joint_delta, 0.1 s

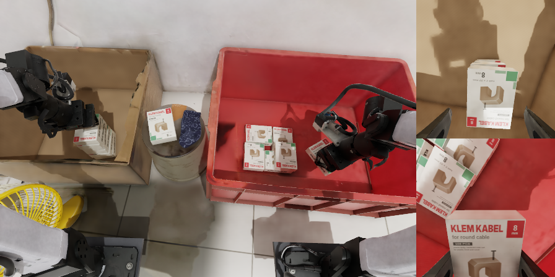R joints -19 103 44 -24 -7 -49, 282 -332 125, 17 9 -98, 51 -86 1, 65. L joints 19 104 59 -32 3 8, 342 373 178, 25 4 -97, 19 -98 1, 83. Camera 46 6 730, 43 1 -90, 3 -100 0

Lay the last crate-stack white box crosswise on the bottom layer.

R578475496487493453489 L500500500500500500501
